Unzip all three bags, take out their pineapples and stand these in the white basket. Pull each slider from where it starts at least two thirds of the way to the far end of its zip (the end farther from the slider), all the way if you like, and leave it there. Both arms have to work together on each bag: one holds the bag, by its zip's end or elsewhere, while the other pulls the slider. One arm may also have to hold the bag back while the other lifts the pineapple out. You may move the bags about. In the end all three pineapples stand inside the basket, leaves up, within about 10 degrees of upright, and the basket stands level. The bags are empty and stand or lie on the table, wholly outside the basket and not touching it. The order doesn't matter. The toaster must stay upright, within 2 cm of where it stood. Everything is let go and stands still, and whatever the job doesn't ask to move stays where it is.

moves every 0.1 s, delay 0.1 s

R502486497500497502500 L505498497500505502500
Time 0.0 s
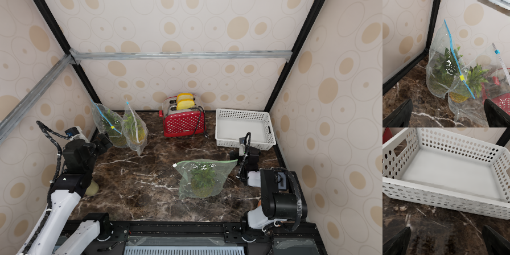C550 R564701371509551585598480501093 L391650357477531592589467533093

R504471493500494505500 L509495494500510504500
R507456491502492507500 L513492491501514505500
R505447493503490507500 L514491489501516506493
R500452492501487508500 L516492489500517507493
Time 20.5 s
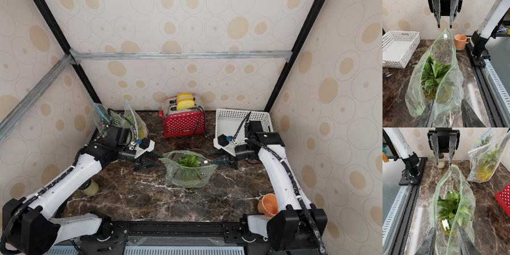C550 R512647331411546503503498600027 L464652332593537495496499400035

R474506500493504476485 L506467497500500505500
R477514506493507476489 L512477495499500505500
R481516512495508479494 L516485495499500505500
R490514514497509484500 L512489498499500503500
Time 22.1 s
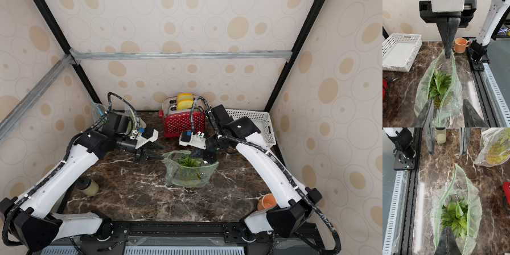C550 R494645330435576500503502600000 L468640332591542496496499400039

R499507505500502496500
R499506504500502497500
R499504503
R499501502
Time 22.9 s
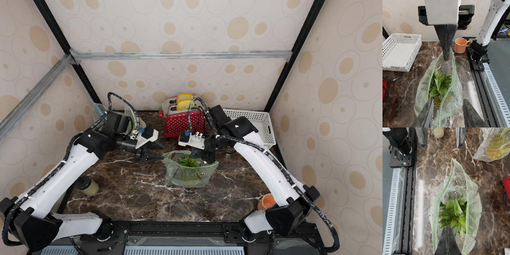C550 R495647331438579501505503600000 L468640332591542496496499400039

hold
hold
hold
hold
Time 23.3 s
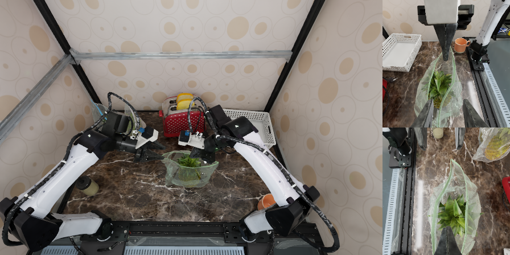C550 R494647332438579502505502600000 L468640332591542496496499400039

R498508502500501501500
R497516505500503500500
R496523507500504500500
R496523508500506500500
R497520507502505501500
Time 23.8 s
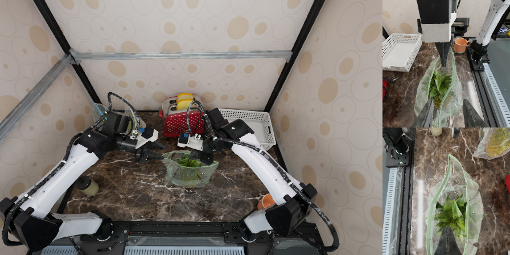C550 R493653333439579501507504600000 L468640332591542496496499400039

R499518505503503502500
R500510503503502502540
R500502502503501502540
R501497502503501501540
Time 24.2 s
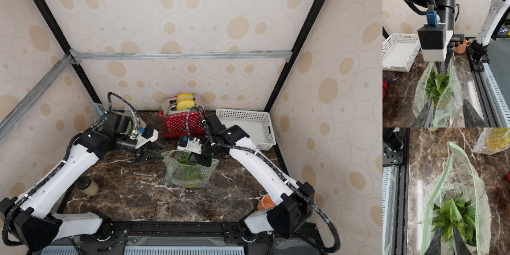C550 R493659334439579503510504599027 L468640332591542496496499400039

R502498500502501501540
R503499499501501500540
R503499498501501500524
R503500498500501500508
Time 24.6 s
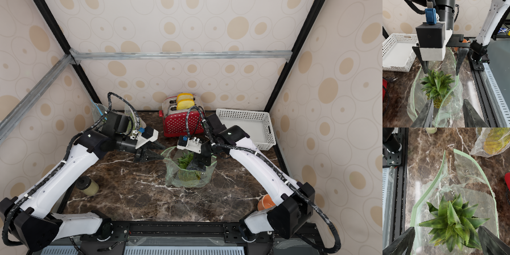C550 R492658335438578504510502599085 L468640332591542496496499400039

R502501498
R501501500
hold
hold
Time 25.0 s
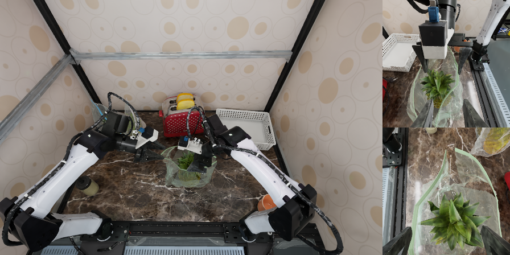C550 R493658334438578505510502599090 L468640332591542496496499400039

R499501503
R497502506
R496504508
R494507510
R494515510
R495522508
R497528506
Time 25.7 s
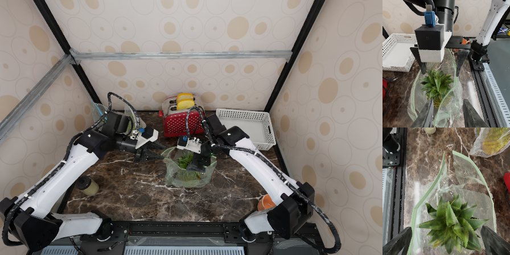C550 R492660336438578505510502599090 L468640332591542496496499400039

R497528505
R497523505
R497515505
R497512504
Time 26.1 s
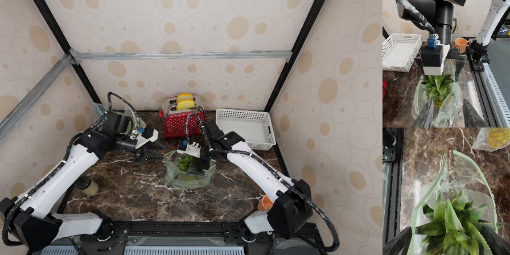C550 R492668336438579504510503599090 L468640332591542496496499400039

R498511504
R498513503
R499512503
R499511503
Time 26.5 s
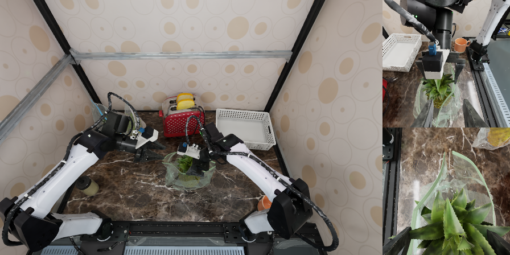C550 R491671336438578504510503599090 L468640332591542496496499400039

R499511503
R499510503
R499507503
R499505503
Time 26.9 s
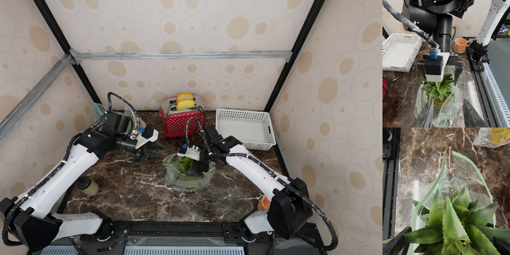C550 R491674336438578504510503599090 L468640332591542496496499400039

R499503502
R499504502
R500504502
R500504502
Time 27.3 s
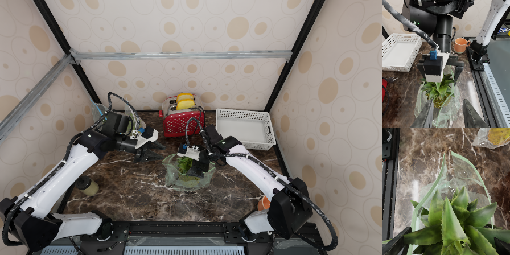C550 R491674336438578505510502599090 L468640332591542496496499400039

R500504501
R500503501
R500503501
R500502501
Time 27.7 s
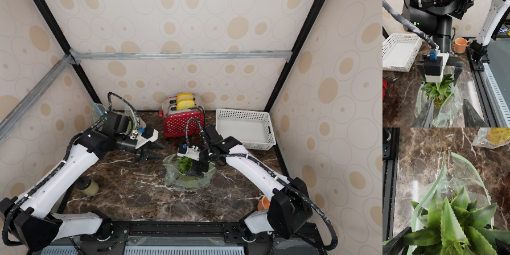C550 R491674336438578505511502599090 L468640332591542496496499400039

hold
hold
hold
hold
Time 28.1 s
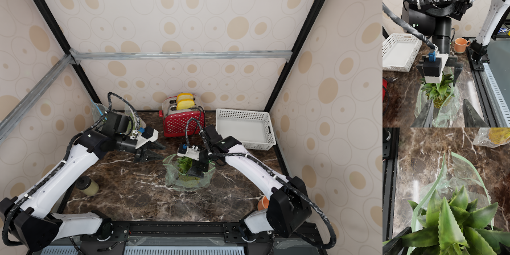C550 R491675337438578504510503599090 L468640332591542496496499400039

R500483500
R499466500
R499450500
R500444499
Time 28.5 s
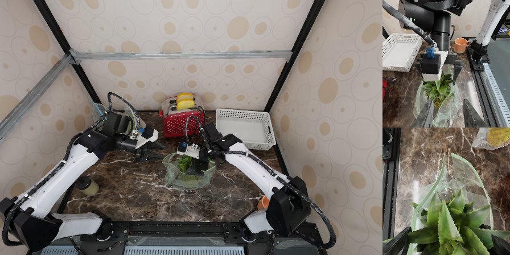C550 R491669338437578505510502599090 L468640332591542496496499400039

R505451494498500498493
R509460491496500497493
R517477488495500497474
R522489488495500497478
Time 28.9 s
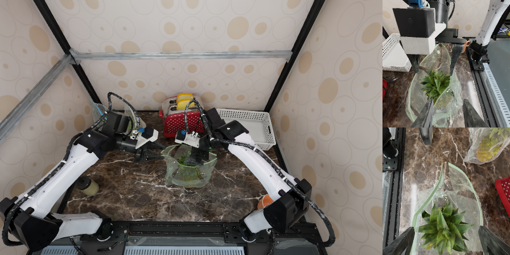C550 R490653339436577508510498599078 L468640332591542496496499400039

R523496487495500497489
R514494487497499499500
R510491487499498501478
R509489488500498502478
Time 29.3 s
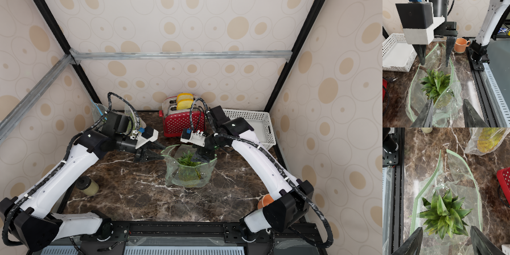C550 R496654339440580505512502599057 L468640332591542496496499400039

R511488489500499502488
R511488488
R510489488
R510489488500498503500
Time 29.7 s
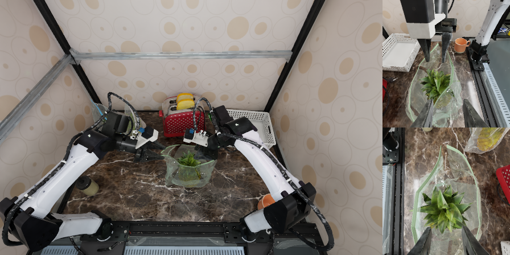C550 R499653339440580505512502599040 L468640332591542496496499400039

R508490488500498503500
R505491488500498502500
R502492488
R500493488
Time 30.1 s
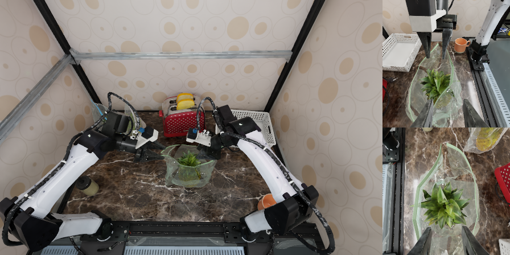C550 R501652338439579506511501599040 L468640332591542496496499400039

R500493489
R500493489
R500493491
R500495493
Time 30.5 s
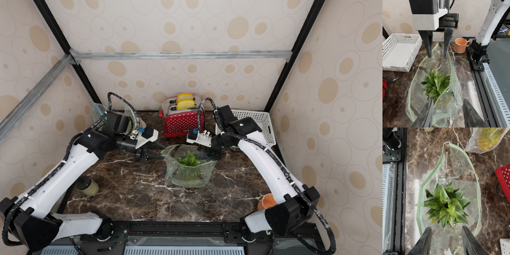C550 R502651337439579505511501599040 L468640332591542496496499400039

R499497497
R499499499
hold
hold
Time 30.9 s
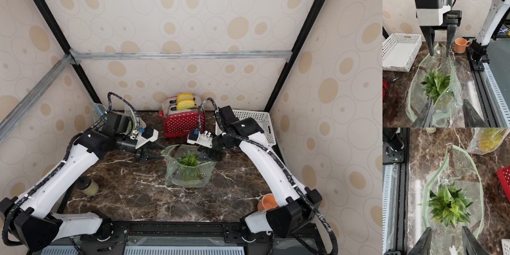C550 R502651336438579505510502599040 L468640332591542496496499400039

hold
R499512504500500499500
R500524507500500497500
R499535507500500497500
R499538508
R495528509503501498522
R491515509504501499522
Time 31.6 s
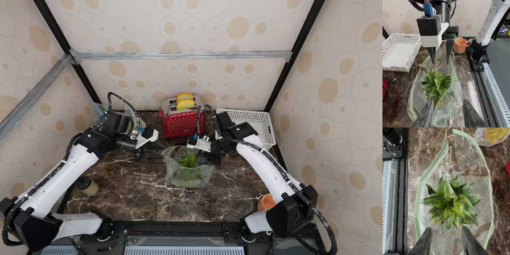C550 R502660335440580501510507599045 L468640332591542496496499400039

R486506509505501499529
R483505508504501499518
R482507507502502498521
R481508508501503498513
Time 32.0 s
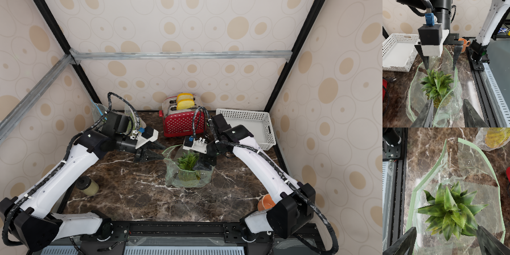C550 R497661336439579502508503600081 L468640332591542496496499400039

R484514509501503497507
R488518510501503497500
R493523510501503498500
R497527509501503497500
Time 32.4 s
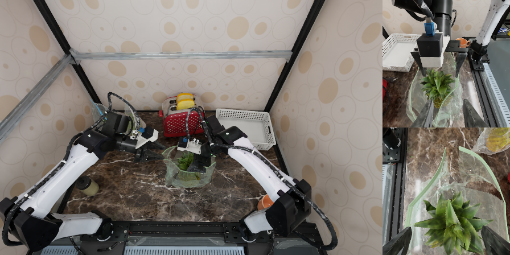C550 R492663336439579503508503600091 L468640332591542496496499400039

R498528507500503497500
R499521507501503497500
R499519507501502497500
R500518506501502497500
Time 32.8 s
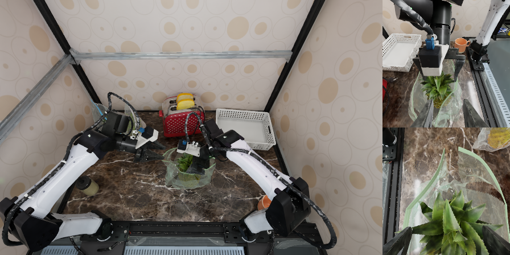C550 R492668336439579503509503600091 L468640332591542496496499400039

R501520505500502497500
R501521504500502497500
R501520504500502497500
R501518504500502497500
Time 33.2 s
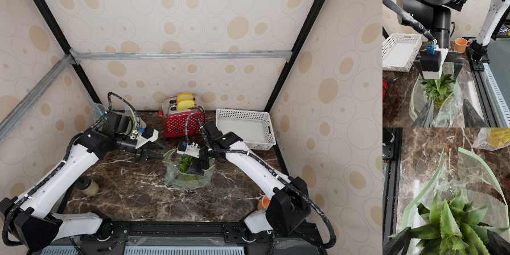C550 R491670337439579504509502600091 L468640332591542496496499400039

R501514504500502497500
R502512504500502497500
R502512503500502497500
R502512503500502497500
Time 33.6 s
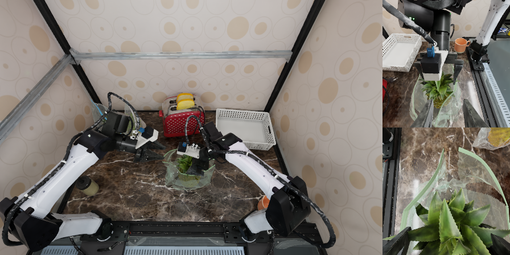C550 R491672337438579504509502600091 L468640332591542496496499400039

R502511503500502497500
R502509503499502497500
R502507502499502497500
R502506501
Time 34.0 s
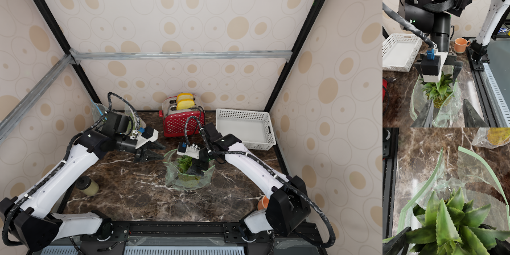C550 R491673338439579505510501599091 L468640332591542496496499400039

R501504500
R501503500
hold
hold
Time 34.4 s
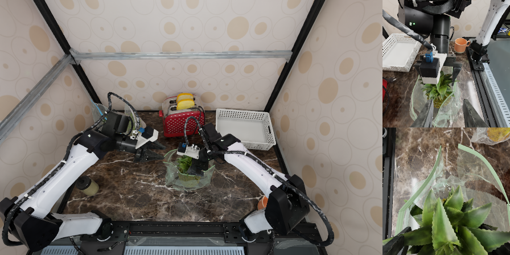C550 R492674338441580505511502599091 L468640332591542496496499400039

hold
hold
hold
R500500499500499500460 L502510509500501500500
R500500499500499500460 L504520517500502500500
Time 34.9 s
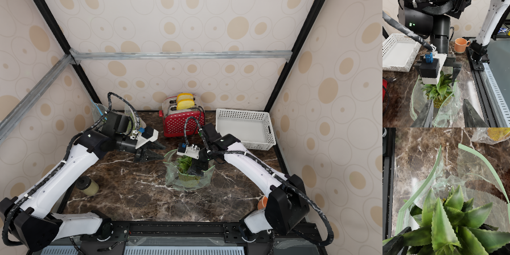C550 R492674338441581505511502599081 L468640332591542496496499400039

R500499499500499500460 L506529525500504500505
R500499499500499500460 L506532527501505500505
R500499499500499500460 L504532523502504499500
R500498500500500501460 L502530518503504498500
